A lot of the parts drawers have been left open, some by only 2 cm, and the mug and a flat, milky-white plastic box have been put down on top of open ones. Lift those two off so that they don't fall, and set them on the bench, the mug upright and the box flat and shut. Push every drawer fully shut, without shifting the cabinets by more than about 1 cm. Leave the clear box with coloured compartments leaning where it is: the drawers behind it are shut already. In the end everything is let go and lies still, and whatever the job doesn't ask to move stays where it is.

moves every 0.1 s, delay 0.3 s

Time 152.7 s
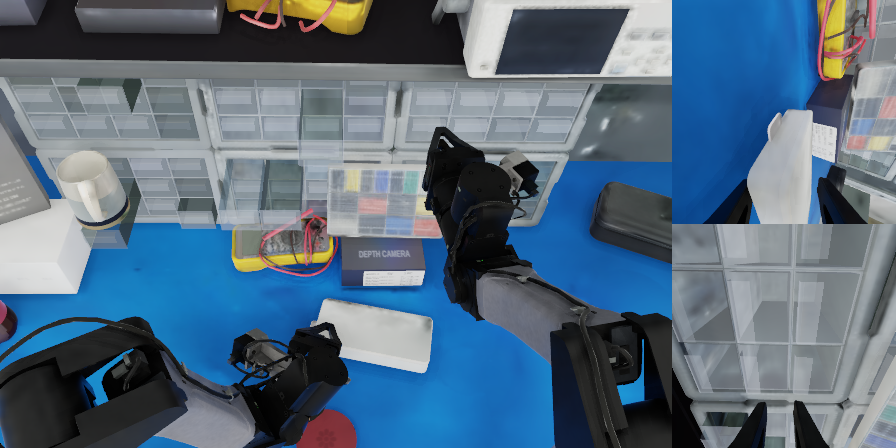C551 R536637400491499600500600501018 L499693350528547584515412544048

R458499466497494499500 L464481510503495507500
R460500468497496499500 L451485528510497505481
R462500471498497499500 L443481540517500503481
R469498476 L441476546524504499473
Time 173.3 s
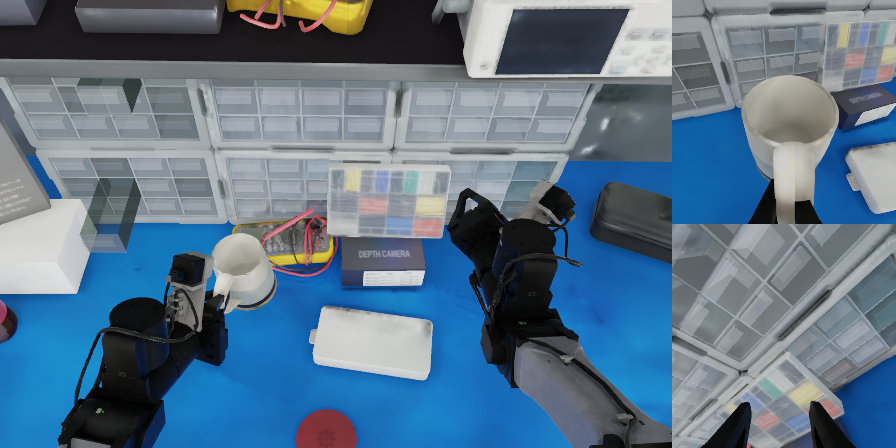C551 R553653383494518598567573491044 L464671355535535587593496464010

R491501490501494498500 L503521496496501501491
R493501490502495498500 L503531496492501502491
R494501491501496498500 L503540495488501503491
R495501493501497498500 L501542495486501503491
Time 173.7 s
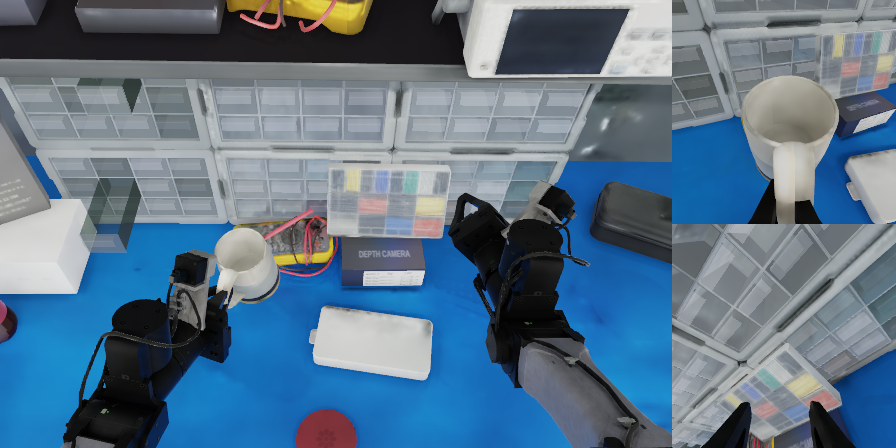C551 R552654383490519598568573492044 L464669356534531589594497465010

R497500496 L500538496487501503491
R498502498 L500533495488501503491
R498501499 L500529496489501502491
L500524496491501502491
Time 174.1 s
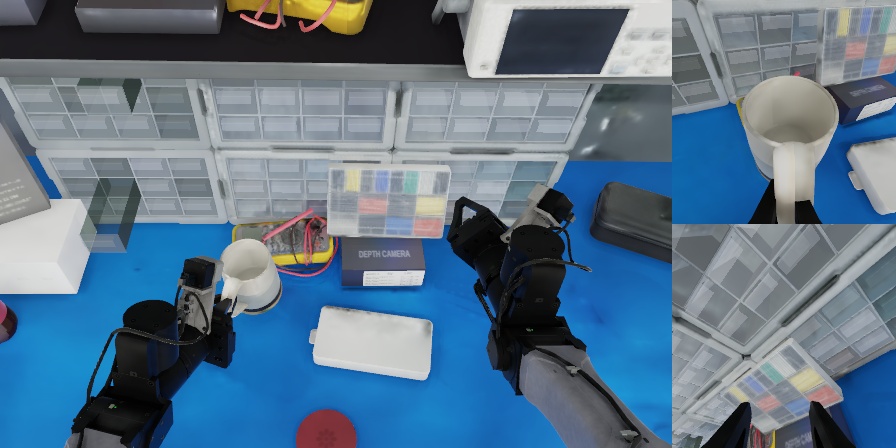C551 R551654381488519597569572495044 L465677356534540585594496465010

L500521496492501502491
L500516496494501501491
L500513496495501501491
L500512496496501501491
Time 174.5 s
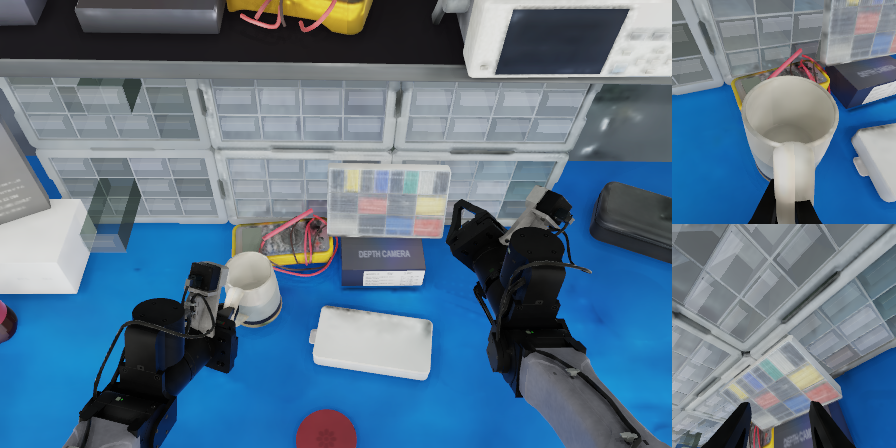C551 R550654380487519597569572495044 L465682356533546582594495465010

L500511496496501501491
L500511496496501501491
L500511496496501501491
L500511496496501501491
L500509497497500501491
L500508497
